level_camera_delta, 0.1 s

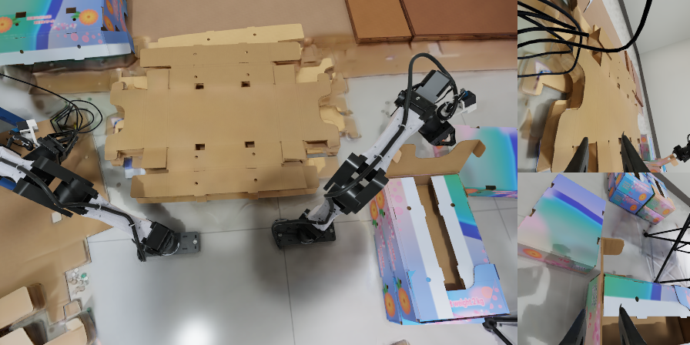R 552 714 383, 83 51 -21, 7 -48 -88, 28. L -548 814 430, 49 27 83, 46 -89 3, 28. Camera 1017, 3 93 36, 100 -3 0

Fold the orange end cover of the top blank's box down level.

R500500500500500500501 L494507500500500502501
